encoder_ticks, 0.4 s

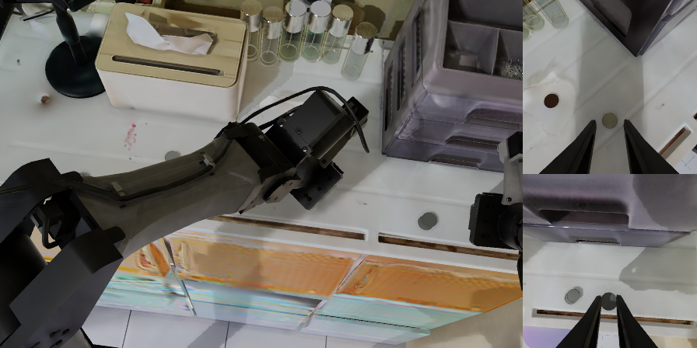R joints -27 71 46 -37 -14 -26, 280 -310 47, 50 3 -87, 5 -100 -1, 22. L joints -43 99 64 -21 0 -2, 320 -67 28, 41 -36 -84, -66 -75 0, 40. Camera 2 12 706, 40 0 -92, 12 -99 6
1742,2861,2570,1623,1888,1748,22,1559,3177,2780,1804,2043,2028,40

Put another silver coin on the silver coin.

1917,2787,2604,1512,1945,1841,12,1626,3035,2743,1713,2047,2032,40
